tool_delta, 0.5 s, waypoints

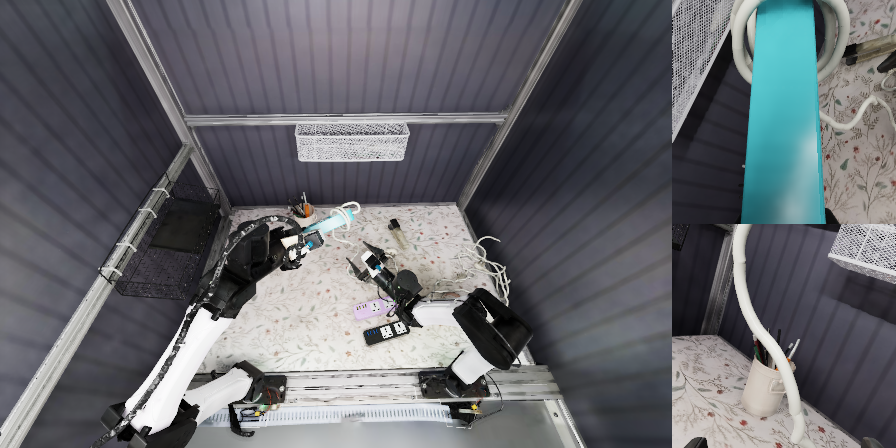R 67 687 433, -67 -13 73, 72 -33 60, 71. L -86 515 377, 51 38 77, 39 70 -60, 30. Camera 912, 0 78 63, 100 1 0

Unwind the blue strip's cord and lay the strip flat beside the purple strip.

R494505557500499494499 L500500500500500500470
